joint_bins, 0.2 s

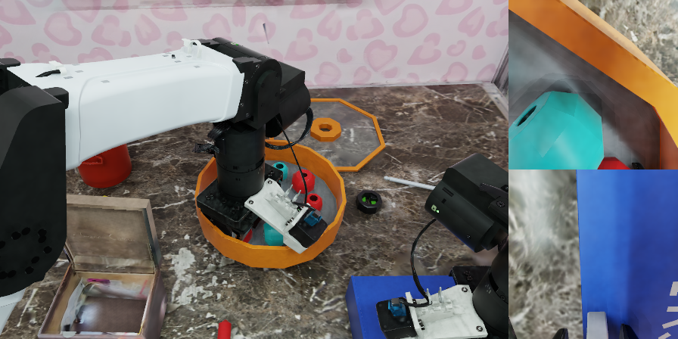R joints 29 65 40 -65 0 -58, 137 -231 67, 1 0 -100, 100 -6 1, 33. L joints -43 128 110 -72 0 86, 317 12 65, -1 0 -100, -79 62 1, 37. Camera -56 19 543, 71 -4 -70, -6 -100 0

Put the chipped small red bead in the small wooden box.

128 128 128 128 128 128 85 128 128 128 128 128 128 97
